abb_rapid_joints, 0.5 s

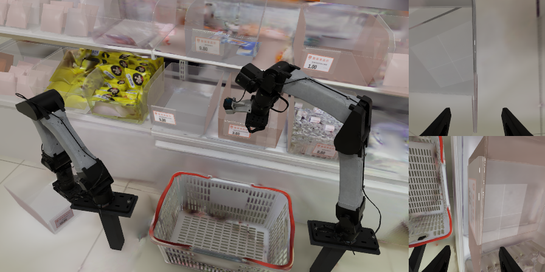R joints 59 109 116 -81 15 -30, 248 -73 523, 35 10 -93, 94 -8 35, 60. L joints 63 127 33 8 -4 89, 96 619 135, -4 10 -99, -43 -90 -7, 60. Camera -555 11 1118, 76 8 -64, 14 -99 4
T_ROB_R: MoveAbsJ [59.0,109.2,115.8,-80.8,14.7,-30.0], vmax, fine, tool0;
T_ROB_R: g_MoveTo 60.0;
T_ROB_L: MoveAbsJ [63.4,126.5,32.8,8.0,-4.4,88.6], vmax, fine, tool0;
T_ROB_L: g_MoveTo 60.3;

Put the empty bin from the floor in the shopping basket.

T_ROB_R: MoveAbsJ [59.0,109.2,115.8,-80.9,14.7,-30.0], vmax, fine, tool0;
T_ROB_L: MoveAbsJ [63.3,126.9,32.7,8.0,-4.2,88.6], vmax, fine, tool0;
T_ROB_L: g_MoveTo 59.6;
